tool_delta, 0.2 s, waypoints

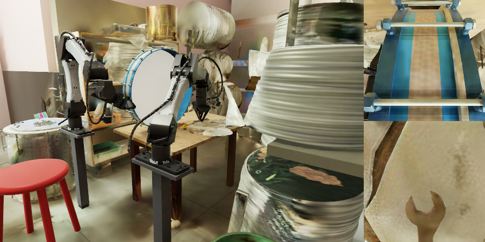R 105 267 1228, 3 95 31, 40 27 -87, 19. L -245 165 1054, 62 45 64, -69 -7 72, 71. Camera 325, 0 22 98, 100 0 0

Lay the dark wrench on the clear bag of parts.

R510498505500502502481 L500500500500500500459
